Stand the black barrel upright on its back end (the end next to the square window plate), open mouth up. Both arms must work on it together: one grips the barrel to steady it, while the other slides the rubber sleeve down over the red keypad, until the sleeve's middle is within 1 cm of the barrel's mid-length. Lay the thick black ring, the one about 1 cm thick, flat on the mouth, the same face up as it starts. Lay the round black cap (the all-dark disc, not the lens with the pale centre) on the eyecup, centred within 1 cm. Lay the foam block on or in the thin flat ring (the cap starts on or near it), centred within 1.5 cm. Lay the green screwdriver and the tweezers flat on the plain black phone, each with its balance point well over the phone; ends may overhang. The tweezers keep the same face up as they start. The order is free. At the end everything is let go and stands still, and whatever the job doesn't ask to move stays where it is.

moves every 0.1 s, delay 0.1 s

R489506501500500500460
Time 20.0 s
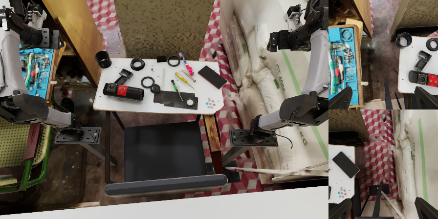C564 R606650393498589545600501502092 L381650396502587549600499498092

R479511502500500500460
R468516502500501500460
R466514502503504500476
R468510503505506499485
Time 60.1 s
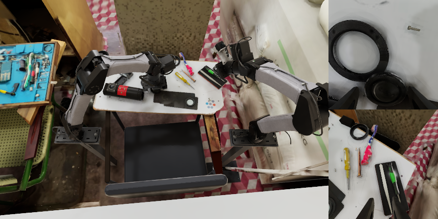C564 R553692400462575554583502555027 L480724387497599511599501515072

L501499501500500500460
L498498500500500501460
L497498500500500501460
L497498500500500501460
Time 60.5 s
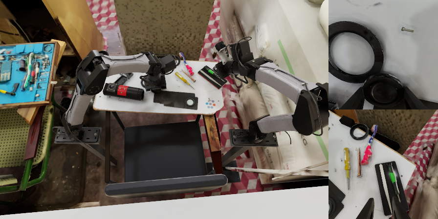C564 R553692400462575554583502555027 L481724388499599512599499515054

L497498500
L497487500
L497477500
L492463507
L487449514
L479452526
L470460533
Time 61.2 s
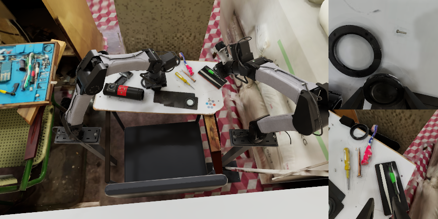C564 R553692400462575554583502555027 L482718390499599512599499516054

L465468534
L466469534499503501490
L471470533500505500490
L474472531500505500490
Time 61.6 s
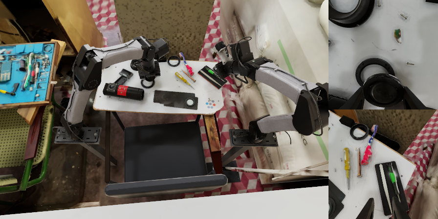C564 R553692400462575554583502555027 L473715402498599512598500519054

L472476532499505500490
L471479533498505501490
L471483531498505501490
L472485527498504502490
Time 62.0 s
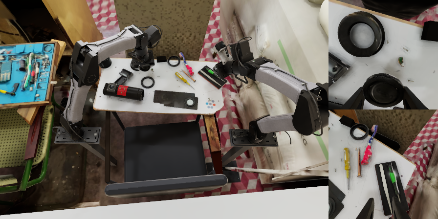C564 R553692400462575554583502555027 L466710414499599514598498518054

L475485521498504502490
L480485518498505501490
L482486515498504501490
L484486512498504501490
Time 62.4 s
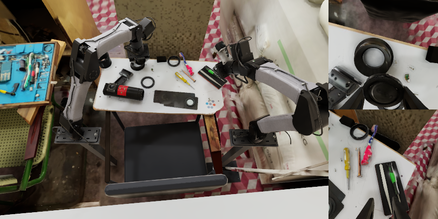C564 R553692400462575554583502555027 L460710423498599514598499518054

L488487507498503501490
L490490503498503500490
L491493501498503500490
L491496502498503500490
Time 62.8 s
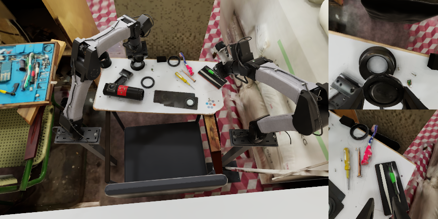C564 R553692400462575554583502555027 L458709426498599513599500517054

L491498503
L491501503
L492501504
L493499503
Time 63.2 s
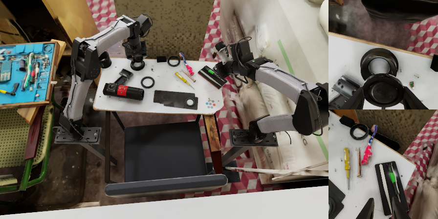C564 R553692400462575554583502555027 L457711426498599512599501516054

L494497503
L495496502
L495496502
L495496502
L495496502
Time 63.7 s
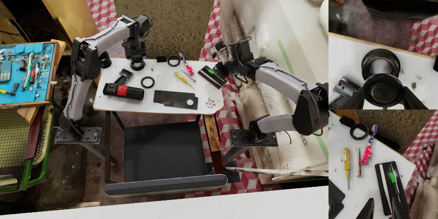C564 R553692400462575554583502555027 L457711426497599511599501515054

L496496501
L498496501
L500495500
L501496500
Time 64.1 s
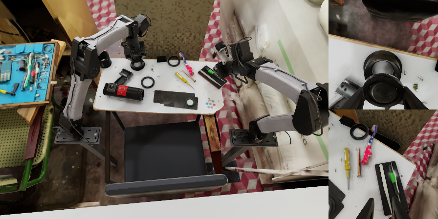C564 R553692400462575554583502555027 L455711427498599511599501514054

L501496500
L500496500
L500496500
L500496500
L500496500
L500496500
L500496500
L500496500
L500496500
L500496500
L500496500
L500496500
L500496500
L500496500
L500496500
L499502501
L498507501
L497511501
L497513501
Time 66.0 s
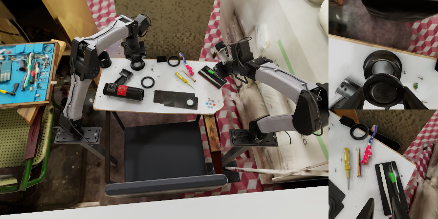C564 R553692400462575554583502555027 L455712427498599511599501514054

L499513503
L500512504
L501512505
L500513504
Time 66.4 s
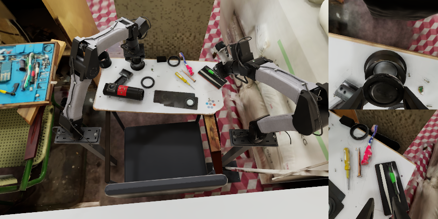C564 R553692400462575554583502555027 L455715426497599510599501514054

L500510504
L500508503
L500506503
L500506503
